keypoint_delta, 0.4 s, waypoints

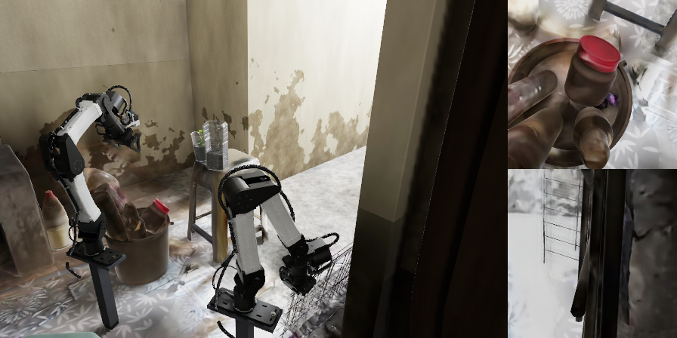R 142 802 864, 7 93 36, 70 21 -68, 16. L -502 446 1268, 19 86 47, 92 1 -40, 94. Camera 1107, 0 39 92, 100 0 0

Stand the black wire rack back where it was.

R501507500518501495496494516 L500500500
